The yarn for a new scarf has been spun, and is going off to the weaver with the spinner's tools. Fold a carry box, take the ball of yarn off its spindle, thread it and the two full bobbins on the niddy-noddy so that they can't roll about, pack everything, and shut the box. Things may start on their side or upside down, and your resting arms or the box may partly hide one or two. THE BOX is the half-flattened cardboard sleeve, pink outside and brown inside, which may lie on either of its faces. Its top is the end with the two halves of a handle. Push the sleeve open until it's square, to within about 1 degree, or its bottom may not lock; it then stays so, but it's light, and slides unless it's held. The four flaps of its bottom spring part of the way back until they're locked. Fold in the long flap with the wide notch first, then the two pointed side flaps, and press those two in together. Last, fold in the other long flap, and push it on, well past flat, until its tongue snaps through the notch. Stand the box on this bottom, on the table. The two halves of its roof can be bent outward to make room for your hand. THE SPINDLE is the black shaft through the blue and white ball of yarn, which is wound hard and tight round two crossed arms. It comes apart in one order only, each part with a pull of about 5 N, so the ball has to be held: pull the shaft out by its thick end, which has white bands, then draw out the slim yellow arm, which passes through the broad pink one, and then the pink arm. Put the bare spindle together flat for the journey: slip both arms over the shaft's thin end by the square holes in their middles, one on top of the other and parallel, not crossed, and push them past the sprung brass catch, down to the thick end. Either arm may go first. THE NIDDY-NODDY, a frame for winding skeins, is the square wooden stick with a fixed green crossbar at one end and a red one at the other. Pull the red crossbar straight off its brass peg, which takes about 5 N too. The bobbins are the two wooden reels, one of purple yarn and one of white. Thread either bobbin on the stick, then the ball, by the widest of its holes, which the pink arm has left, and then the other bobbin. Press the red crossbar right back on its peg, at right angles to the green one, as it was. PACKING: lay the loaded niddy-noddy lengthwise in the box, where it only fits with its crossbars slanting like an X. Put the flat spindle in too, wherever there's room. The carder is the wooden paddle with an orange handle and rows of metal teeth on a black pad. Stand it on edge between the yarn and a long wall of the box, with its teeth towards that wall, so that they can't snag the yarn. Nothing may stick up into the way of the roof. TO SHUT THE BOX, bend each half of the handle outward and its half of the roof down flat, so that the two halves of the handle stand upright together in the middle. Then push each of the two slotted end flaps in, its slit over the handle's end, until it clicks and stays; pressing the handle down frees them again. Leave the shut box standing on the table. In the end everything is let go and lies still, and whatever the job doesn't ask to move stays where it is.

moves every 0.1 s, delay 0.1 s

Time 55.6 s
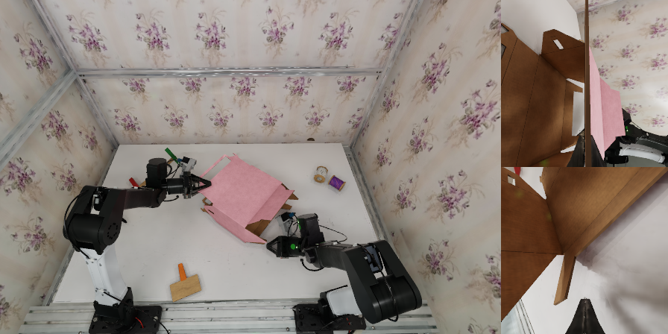C550 R521716342425561527566570527000 L471687388596519522523404483003

R491500507502504503500 L497524497492497504498
R493496505503503504500 L497524497492497504498
R493489505504502508500 L496524498492497504498
R491484505505502512500 L497524497492497504498
R489481505501500517500 L497524497492497504498
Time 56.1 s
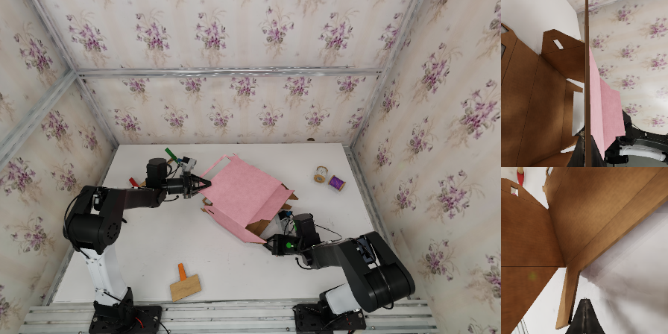C550 R518715344424557533565571527000 L471687388596519522523404483003

R486478506497499521500 L496524497492497504498
R484477506491496523500 L496524498492497504498
R484476506486495525500 L497524497492497504498
R483475507482494526500 L496524497492497504498
R482475507479493526500 L496524497492497504498
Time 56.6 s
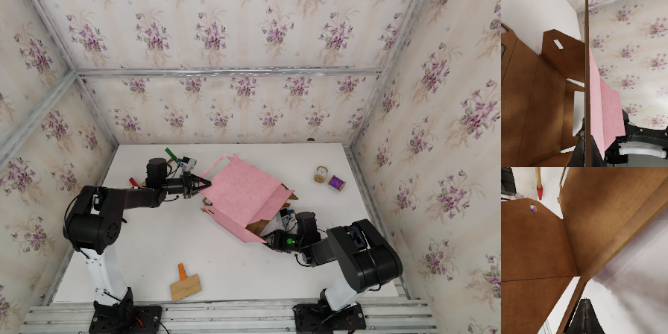C550 R515713347414543526548587514000 L471687388596519522523404483003

R481476508481493524500 L496524497492497504498
R481476508483493522500 L496524497492497504498
R480477510490494516500 L496524497492497504498
R479478512495496511500 L496524497492497504497
R483481510500497508500 L497524497492497504498
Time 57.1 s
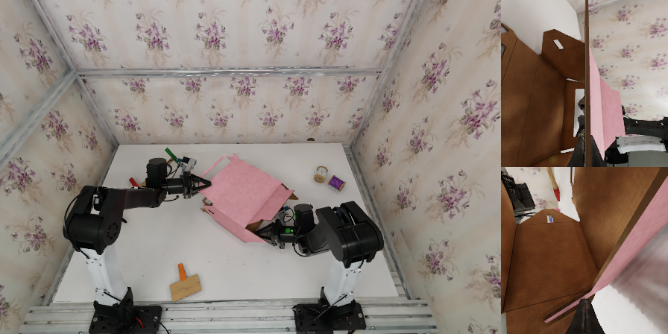C550 R510709351406530516529595494000 L471687388596519522523404484003

R488485505502497506500 L497524497492497504498
R493490501502497504500 L496524498492497504498
R494491500502497503500 L496524498492497504498
R494491500502497503500 L497524497492497504498
R495492500502497503500 L496524497492497504497
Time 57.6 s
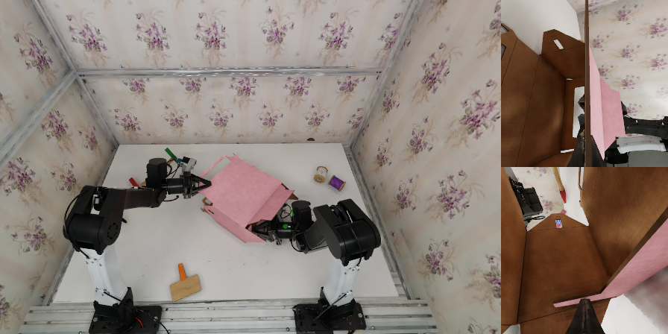C550 R508707353405527515526596494000 L471687389596519522523404484003

R495493499502498503500 L496524497492497504498
R497496498 L496524497492497504498
R498499498 L496524497492497504498
R500502498 L497524497492497504498
R501503498 L497524497492497504498
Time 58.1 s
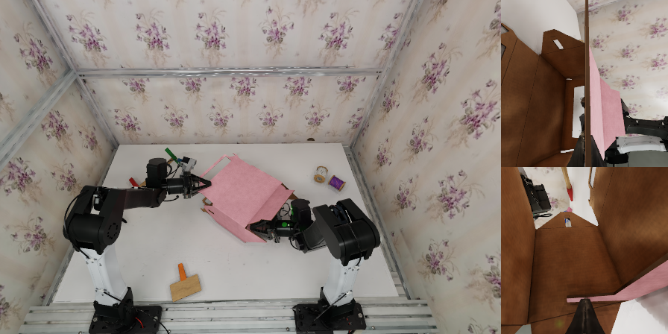C550 R507705353404524514523597497000 L471687389596519522523404484003

R501503498 L497524497492497504498
R501503498 L496524497492497504497
R501503498 L496524497492497504498
R501503498 L496524497492497504498
R501503498 L496524497492497504498
R501503498 L497524497492497504497
R501502499 L497524497492497504498
L496524497492497504498
L496524497492497504498
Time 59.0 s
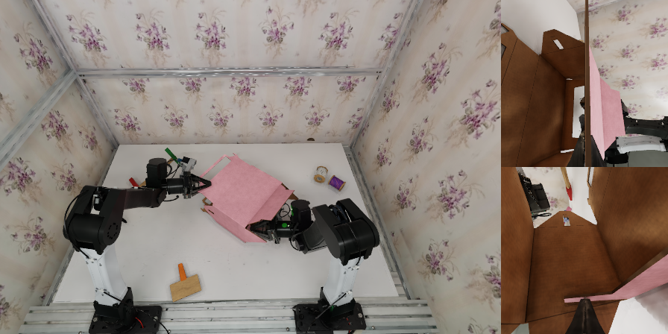C550 R507705353404524514524597496000 L471687389596519522523404484003

L496524497492497504498
R505502496 L496524497492497504498
R510504492 L496524497492497504498
R513505489504501496500 L496524497492497504498
R515503489509501494500 L496524497492497504497
R514501492518502489500 L497524497492497504498
R513501495525504485500 L496524497492497504497
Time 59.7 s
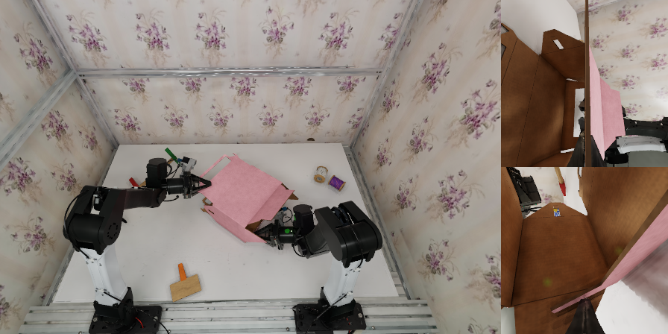C550 R510708347405528514528596499000 L471687389596519522523404484003

R513504498528505481500 L496524497492497504498
R514507498530506479500 L497524497492497504498
R519505496526506481500 L497524497492497504497
R526503492523506483500 L496524497492497504498
R533498490516504488500 L496524497492497504498
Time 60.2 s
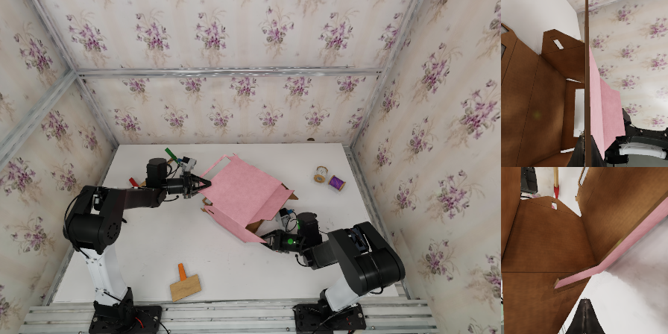C550 R515708343413540529547585525000 L471687389596519522523404484003

R538495487510503492500 L497524497492497504498
R528498490504502495500 L496524497492497504498
R513503488500498497500 L496524497492497504498
R502507488497496498500 L497524497492497504497
R500505492498497499500 L497524497492497504498
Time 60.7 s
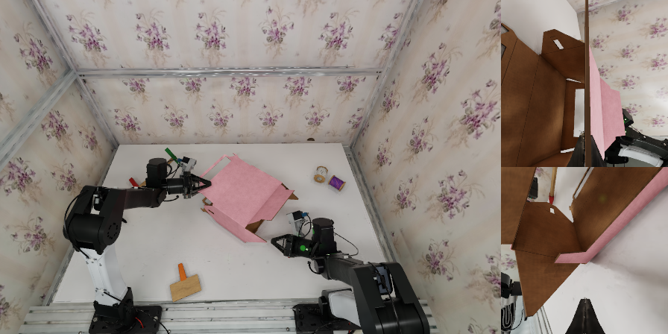C550 R525707341417542537554579531000 L471687389596519522523404484003

R500502495 L496524497492497504498
R500500497 L496524497492497504498
R500499498 L496524497492497504497
R500499498 L497524497492497504498
L496524497492497504498
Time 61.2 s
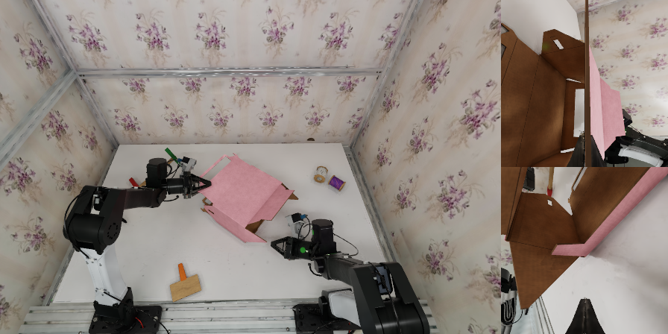C550 R525708340417543534554579531000 L471687389596519522523404484003

R500498501 L496524497492497504497
R500498501 L496524497492497504498
R500498502 L496524497492497504498
R500498502 L497524497492497504497
L496524497492497504498
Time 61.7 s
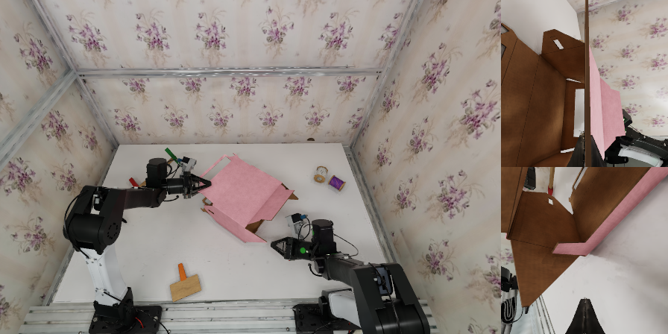C550 R525707339417543534553579531000 L471687389596519522523404484003

L496524497492497504497
L496524497492497504497
L496524497492497504498
R512485518505507501500 L496524497492497504498
R523471536510515503500 L497524497492497504497
R535457548515521503500 L496524497492497504498
R539449551517522503500 L496524497492497504497
R543445548518523502500 L496524497492497504497
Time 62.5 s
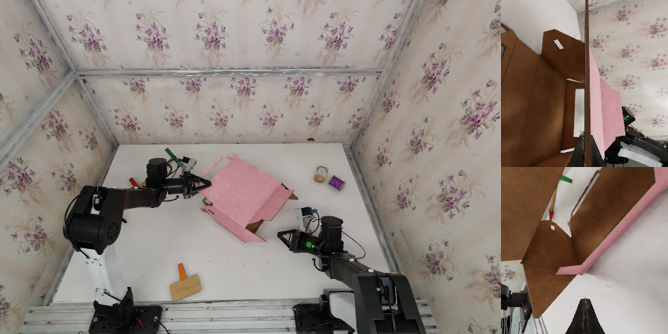C550 R534698350423535553557577531000 L471687389596519522523404484003

R547444544517523502500 L497523497492497504498
R548443537517523502500 L496524497492497504498
R549442533517523501500 L496524497492497504498
R533444528515518499500 L496524497492497504498
R519445526514514498500 L497524497492497504497
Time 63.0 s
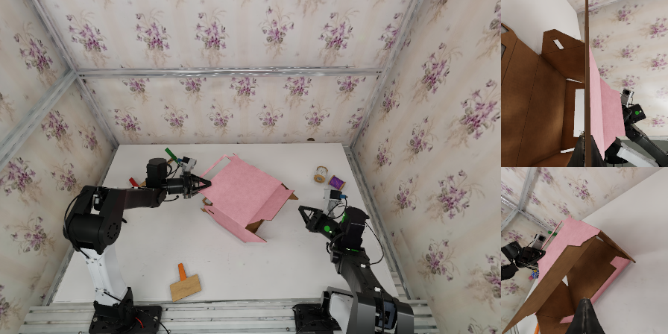C550 R551679363441520578564571530000 L471687389596519522523404484003

R493451524510507495500 L496524497492497504498
R473458522506502493500 L496524497492497504497
R455463516504498492500 L497524497492497504498
R450468512502498490500 L496524497492497504498
R448473505501499489500 L496524497492497504498
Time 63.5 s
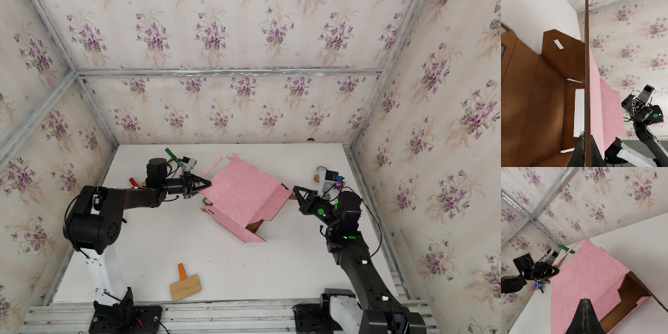C550 R536661368437515576566562542000 L471687389596519522523404484003

R448474501501500488500 L496524497492497504498
R450476494502500487500 L496524497492497504498
R451477490502501486500 L497524497492497504497
R453476482503501486500 L496524497492497504497
R454475477504500486500 L496524497492497504497
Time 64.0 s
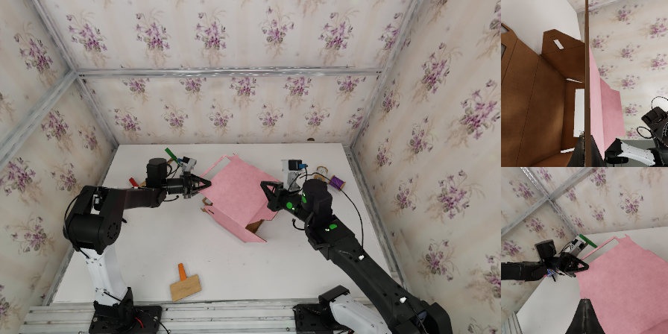C550 R510648361429519568566551555000 L471687389596519522523404484003

R460477472505501486500 L496523497492497504497
R465480470505501486500 L496524497492497504497
R474500474501505483500 L496524497492497504497
R481517480497508481500 L496524497492497504498
R492548491490514477500 L496524497492497504497
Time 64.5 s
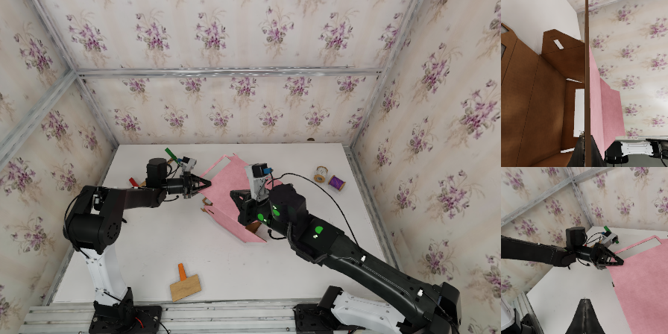C550 R491641344426527561566539564000 L471687389596519521523404484003

R501569498486518474500 L496523497492497504497
R512579501485522472500 L497524497492497504498
R519580499486523471500 L496524497492497504497
R526575495491523470500 L496524497492497504497
R532571492494523469500 L497524497492497504497
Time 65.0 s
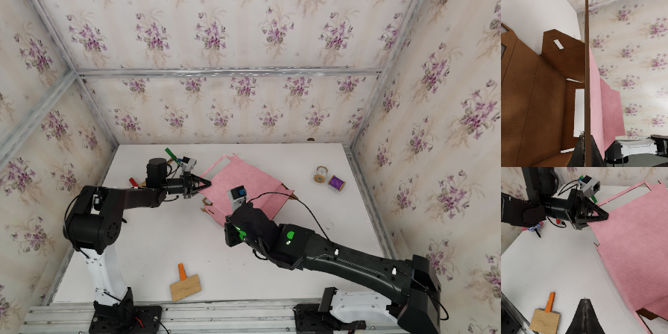C550 R490668339450560563586523546000 L471687389596519521523404484003

R538564491500522468500 L497524497492497504497
R543557491504521467500 L496524497492497504497
R546546493509518467500 L496524497492497504497
R547536494513516467500 L496524497492497504497
R547525495518513468500 L496524497492497504498
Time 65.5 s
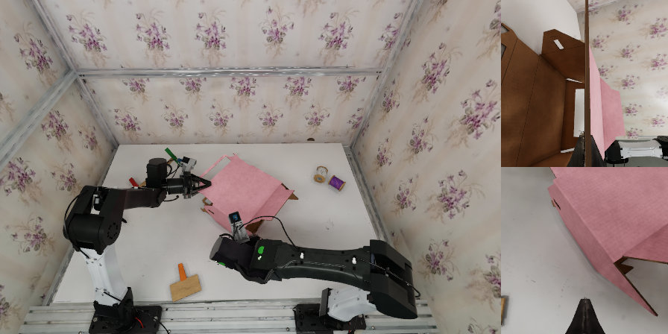C550 R500691333486573567594489531000 L471687389596519521523404484003

R545517496521510468500 L497524497492497504498
R536507501518507476500 L496524497492497504497
R526498505515506485500 L496524497492497504497
R518492508511504492500 L497524497492497504497
R513492507509503494500 L496523497492497504497
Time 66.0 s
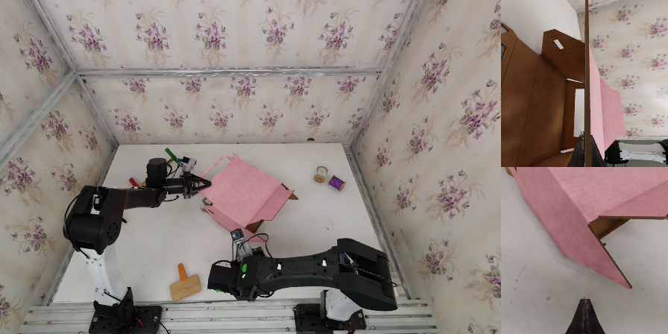C550 R509696330506565576591465523000 L471687389596519521523404484003

R511494506508502493500 L496523497492497504498
R511494505507502494500 L497524497492497504498
R509495504506501494500 L496524497492497504497
R506497503505501495500 L496524497492497504498
R503499502503500497500 L496524497492497504498
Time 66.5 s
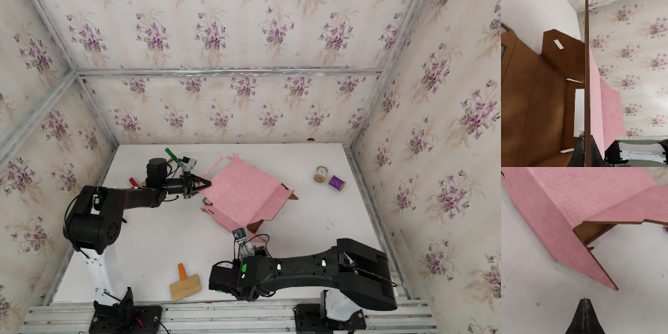C550 R511695332510560579590460519000 L471687389596519521523404484003

L496524497492497504497
L496524497492497504498
L497524497492497504497
L496524497492497504497
L496523497492497504497
R501503505 L496523497492497504498
R503507510499498501500 L496524497492497504497
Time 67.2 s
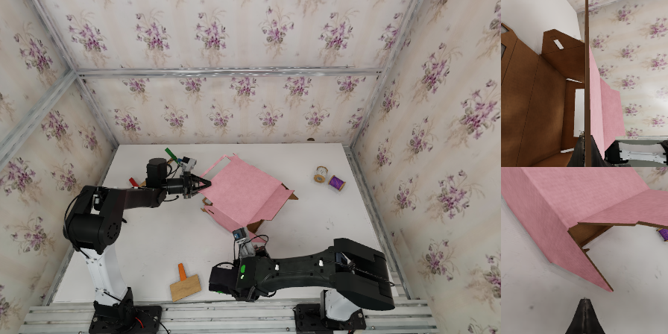C550 R512695332511559580589458518000 L471687389596519521523404484003

R504509515 L496524497492497504498
R503508519499498503500 L497523497492497504497
R499505520501498504500 L496524497492497504497
R497504520503497504500 L496524497492497504498
R497500521510497503500 L496524497492497504497
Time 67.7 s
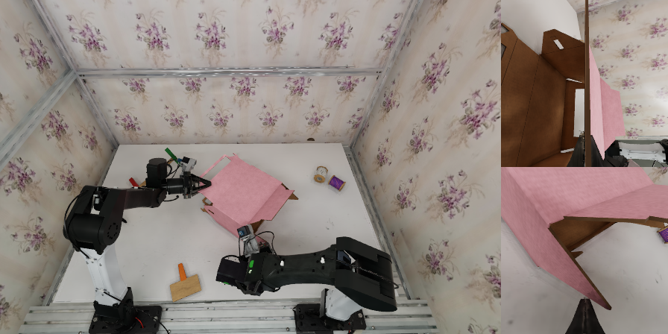C550 R516700338512558580588456519000 L471687389596519521523404484003

R498495524516497503500 L497524497492497504497
R497490527516498503500 L496524497492497504497
R494486530514499504500 L496523497492497504497
R489483531510500505500 L496523497492497504498
R488485530507499505500 L497524497492497504497
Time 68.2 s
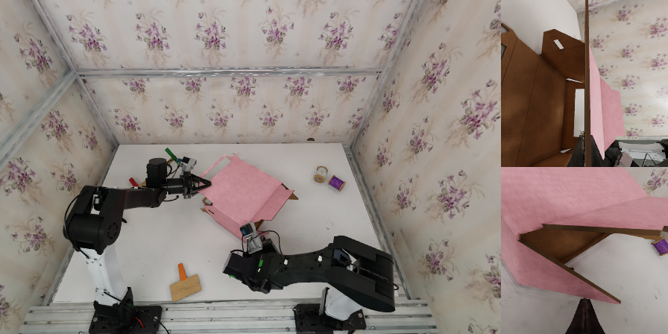C550 R518701345511548587586452515000 L471687389596519522523404484003

R485487528505499505500 L496524497492497504497
R482490527504499505500 L497524497492497504497
R480492523503499505500 L497523497492497504497
R477491521502498506500 L496524497492497504497
R481490514502498507500 L496524497492497504497
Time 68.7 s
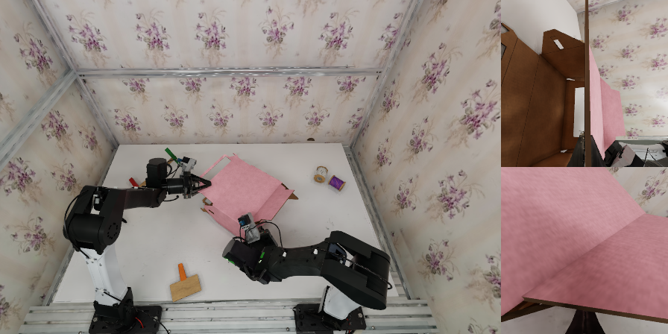C550 R516700353513545589585450513000 L471687389596519522523404484003

R485490508502498507500 L497523497492497504497
R491492499501498507500 L496524497492497504497
R497493492501499507500 L496524497492497504498
R501493485501499507500 L497524497492497504497
R505492479501500506500 L497524497492497504497
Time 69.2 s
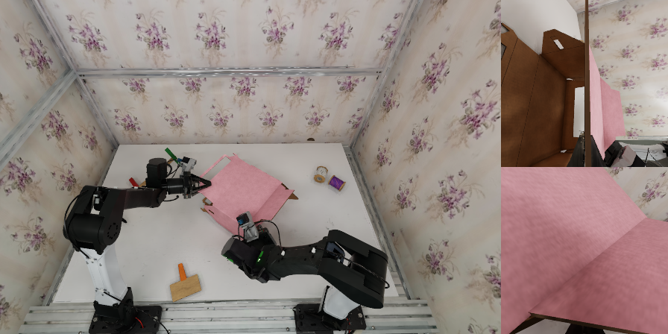C550 R516700351511544589586451514000 L471687389596519522523404484003

R510489474501501505500 L497524497492497504497
R514486470501502504500 L497523497492497504497
R508471477500502503500 L497523497492497504497
R502457487499503502500 L497523497492497504497
R495439499498504502500 L497524497492497504497
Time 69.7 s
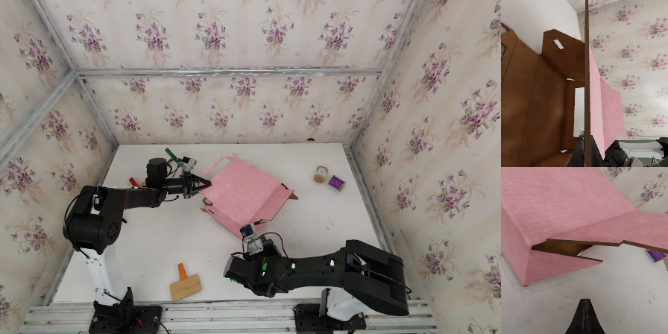C550 R517693341508545589586452516000 L471687389596519522523404484003

R491428504498504501500 L496524497492497504497
R499425503497502499500 L497523497492497504497
R507426501496502497500 L497523497492497504497
R512451499496501496500 L496524497492497504497
R512475499496501497500 L496523497492497504497
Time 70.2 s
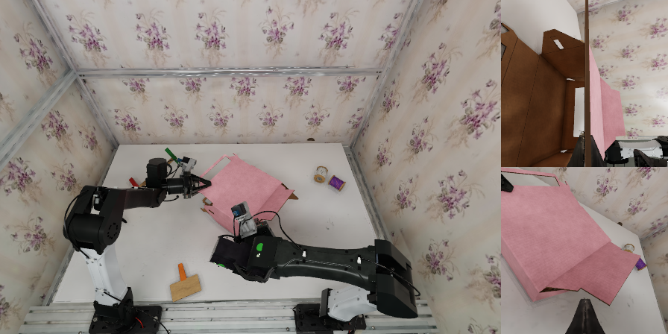C550 R512664343509545589588455514000 L471687389596519522523404484003

R511496498496501497500 L497524497492497504497
R507500499497501498500 L497524497492497504497
R503498501 L497524497492497504497
R501498501498501503500 L497523497492497504497
R499497501498500504500 L497523497492497504497
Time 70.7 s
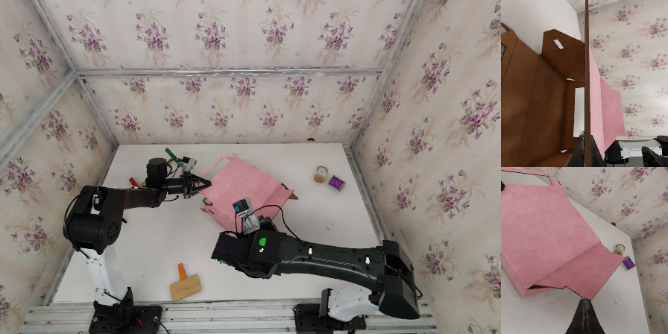C550 R516664342512546588585449514000 L471687389596519522523404484003

R498497500498500504500 L496524497492497504497
R497496500499500504500 L497524497492497504497
R498496500 L497523497492497504497
L497523497492497504497
L497524497492497504497
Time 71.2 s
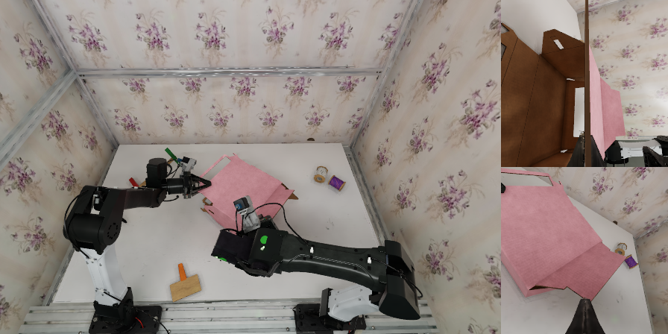C550 R515663342511548587587452515000 L471688389596519522523404484003

L496524497492497504497
L496524497492497504497
R507482501497500498500 L497524497492497504497
R514464501495500497500 L497523497492497504497
R522467503487500494500 L496524497492497504497
R529484503480499489500 L496523497492497504497
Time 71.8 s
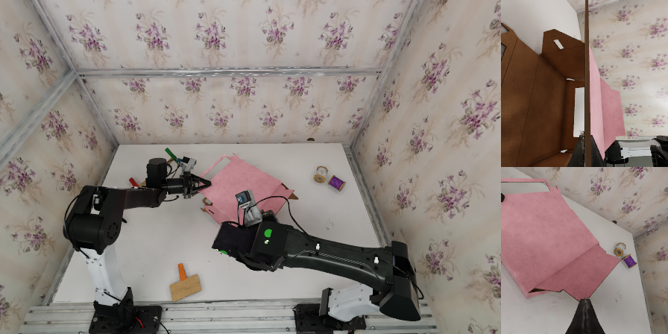C550 R517653344511550586589457514000 L471688389596519522523404484003

R533515503471497484500 L497523497492497504497
R530534503465494482500 L497524497492497504497
R525544500460491486500 L497524497492497504497
R519546498458488491500 L497524497492497504497
R513545495458485498500 L496524497492497504497
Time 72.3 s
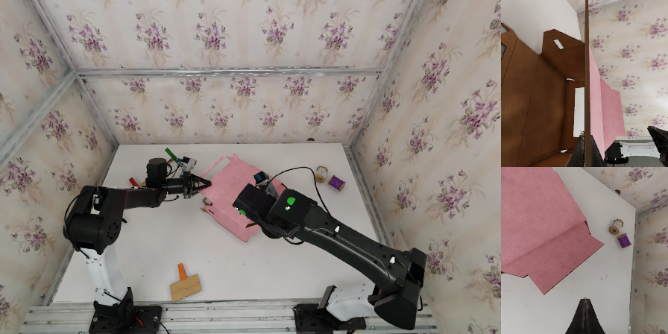C550 R532659348521576561585455528000 L471688389596519522523404484003

R509542493459483503500 L497524497492497504497
R505535491462482510500 L497523497492497504497
R501530491465481516500 L497523497492497504497
R498523492470481522500 L496523497492497504497
R495517493473480526500 L496523497492497504497
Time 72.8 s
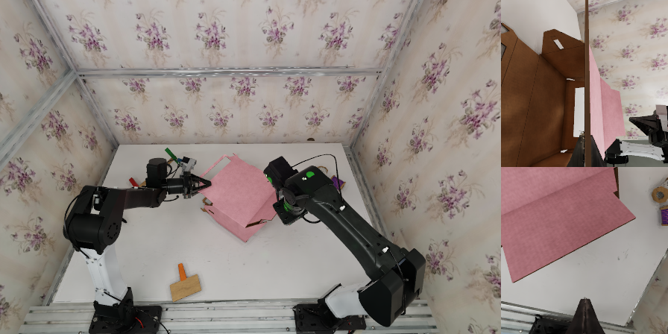C550 R541671348505597525586483548000 L471688389596519522523404484003

R492509497479480530500 L497523497492497504497
R490504499484481533500 L496523497492497504497
R491496503491482537500 L496523497492497504497
R492490506497484539500 L497524497492497504497
R495482511504486540500 L497523497492497504497
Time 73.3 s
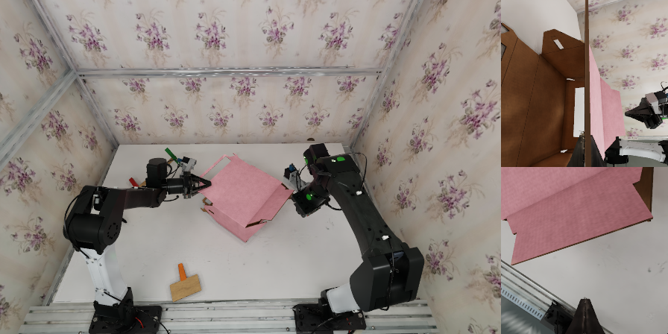C550 R545671351468594509580522556000 L471688389596519522523404484003

R497476514510487541500 L497523497492497504497
R502471518515490540500 L497523497492497504497
R506468521519492538500 L497523497492497504497
R508473524519495534500 L497523497492497504497
R509477527518496531500 L496523497492497504497
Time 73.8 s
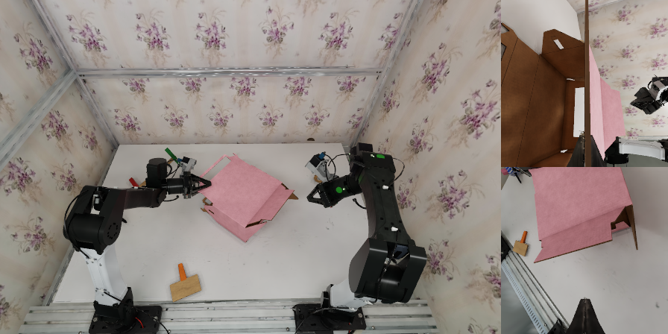C550 R553662359433571523566542562000 L471688389596519522523404484003

R506495534509497525500 L496523497492497504497
R504510540502498521500 L497523497492497504497
R499531543493498515500 L497523497492497504497
R497544543487499511500 L496523497492497504497
R493553541483499507500 L497523497492497504497
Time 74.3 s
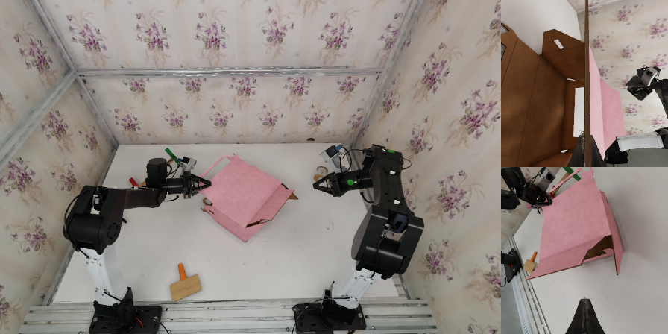C550 R559669374422558524558554561000 L471688389596519522523404484003

R489559539481499505500 L497523497492497504497
R488566533480500503500 L496523497492497504497
R488572529478500502500 L497523497492497504497
R491552517484501501500 L497523497492497504497
R493531508490500501500 L496523497492497504497
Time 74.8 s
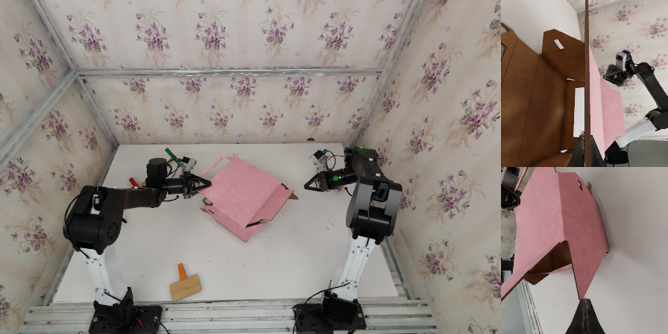C550 R556693388420559510557569546000 L471688389596519522523404484003

R494511500496500501500 L496524497492497504497
R494504499498499502500 L497523497492497504497
R494504498498499502500 L497523497492497504497
R494504497498499502500 L496523497492497504497
R494504497498499502500 L496523497492497504497
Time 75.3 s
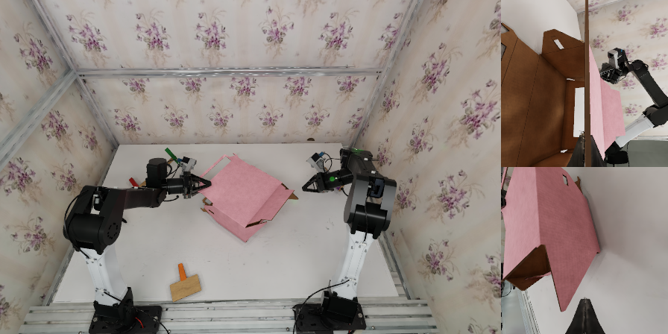C550 R556695388421560509558569544000 L471688389596519522523404484003

R495504497498499502500 L497523497492497504497
R496504498498499502500 L497523497492497504497
R497504498498500502500 L497523497492497504497
R498504498498500502500 L497523497492497504497
R498502498 L496523497492497504497
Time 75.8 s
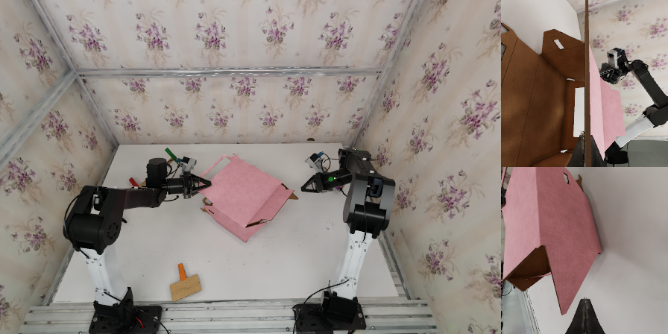C550 R555696388421560508557569544000 L471688389596519522523404484003

R498501498 L496523497492497504497
R499501498 L497523497492497504497
R499500498 L497523497492497504497
L497523497492497504497
L496524497492497504498
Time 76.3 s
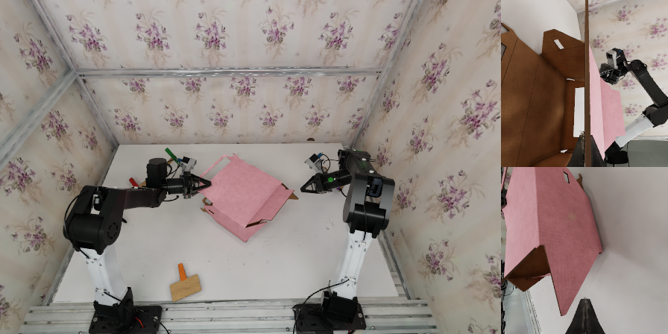C550 R555696388420559508556571543000 L471688389596519522523404484003

L496523497492497504497
L497523497492497504497
R495503498 L497523497492497504497
R489506495501501500500 L496523497492497504497
R484507494 L496523497492497504497
R482502497504502498500 L497524497492497504497
R483491501508499497500 L497523497492497504497
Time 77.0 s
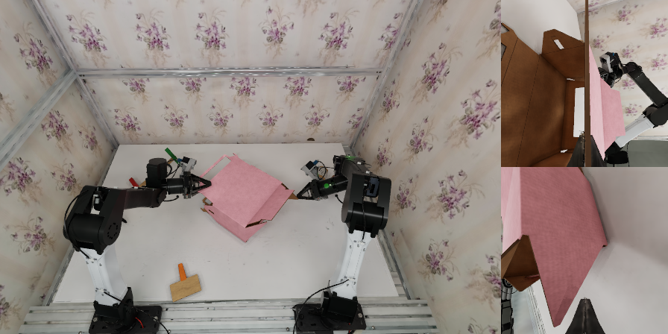C550 R550703382419558502554575538000 L471688389596519522523404484003

R485485503510495497500 L497523497492497504497
R485484501509488498500 L496523497492497504497
R484486496507482498500 L497523497492497504497
R482486495506482499500 L497524497492497504497
R481493490503484498500 L496523497492497504497
